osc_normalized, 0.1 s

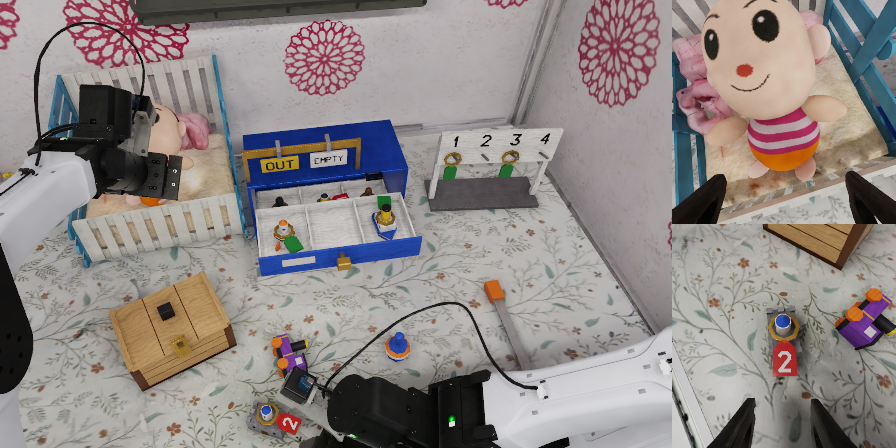R 123 -15 59, 39 57 -72, 83 -56 0, 43. L 544 197 155, 68 -5 -73, -22 -97 -14, 91. Camera -119 2 745, 65 -12 -76, -18 -98 0

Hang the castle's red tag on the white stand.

[0.000, 0.002, 0.002, 0.000, 0.000, 0.000, 0.05, 0.000, 0.000, 0.000, 0.000, 0.000, 0.000, -0.99]
